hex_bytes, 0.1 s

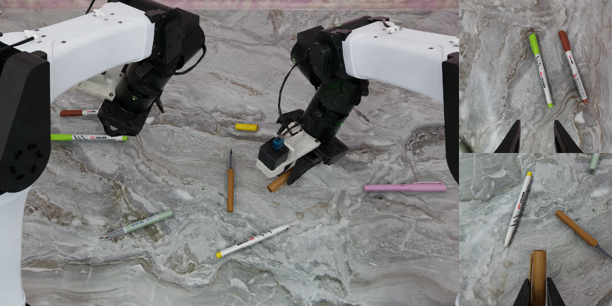R 88 659 386, -39 87 -32, -67 -3 74, 17. L -194 635 473, -49 87 11, 25 2 97, 34. Camera 724, -1 84 54, 100 1 0

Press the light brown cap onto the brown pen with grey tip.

7BD83F7E17C47FD7F5FFF7707EF7B07AC803894A20
